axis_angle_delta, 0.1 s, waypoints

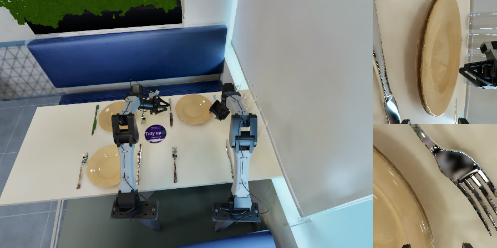R 517 -156 41, 26 34 -90, -54 -73 -43, 43. L 553 118 68, 19 -89 -41, 0 -42 91, 40. Camera -164 -29 972, 55 3 -83, 2 -100 -2

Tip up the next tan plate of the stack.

right position: -0.7 0.1 -1.5; rotation: 0.47 0.82 0.33 1.3; gripper: 4.3
left position: 0.0 0.0 -0.1; rotation: 0.38 -0.12 0.92 0.7; gripper: 4.1
